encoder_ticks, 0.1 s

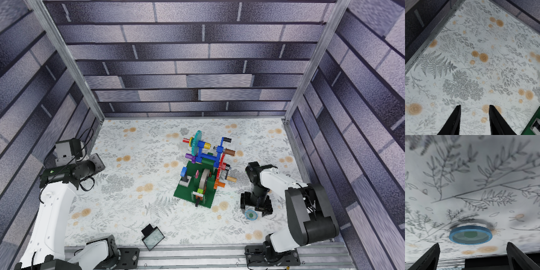R joints 11 87 43 -60 -5 21, 157 -262 35, -27 4 -96, -20 -98 1, 81. L joints 14 62 61 -50 1 -19, 286 375 229, 61 14 -78, 47 -86 21, 36. Camera -115 -36 903, 63 -1 -78, -2 -100 0
2170,3036,2533,1361,1989,2288,81,2211,2754,2739,1478,2057,1827,36

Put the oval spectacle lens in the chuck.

2181,3042,2513,1415,1989,2286,81,2211,2754,2739,1478,2057,1827,36
